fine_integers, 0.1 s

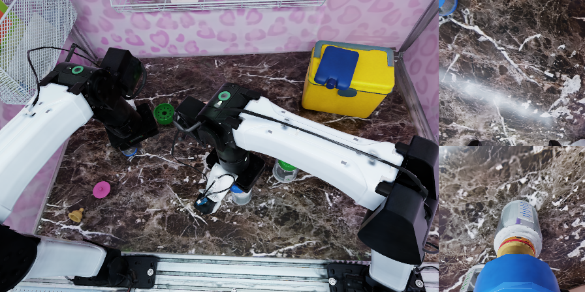R 195 2 157, -4 -6 -100, 57 82 -7, 52. L 288 224 174, 15 -4 -99, 45 -89 10, 44. Camera -4 -8 699, 46 9 -88, 4 -100 -8
19531,166,15695,-9395,-29768,1021,5227,28793,22395,17405,29732,7257,2038,4444

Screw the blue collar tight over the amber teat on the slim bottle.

19735,92,16254,-9133,-29925,325,1096,28785,22386,17400,29734,7273,2050,4558
